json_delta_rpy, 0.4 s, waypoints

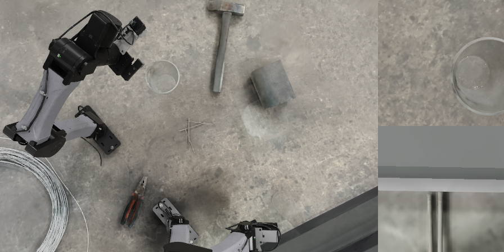R 169 -446 19, -11 -45 -89, -97 23 1, 4. L 274 273 313, 45 1 -89, 0 -100 0, 92. Camera 241 -27 1134, 3 4 -100, 76 -65 0

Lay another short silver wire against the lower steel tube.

{"right": {"position": {"x": -0.1, "y": -0.6, "z": 1.4}, "rotation": {"roll": -0.4, "pitch": 0.3, "yaw": 0.0}, "grip": 0.19}, "left": {"position": {"x": -0.1, "y": -0.1, "z": 0.1}}}
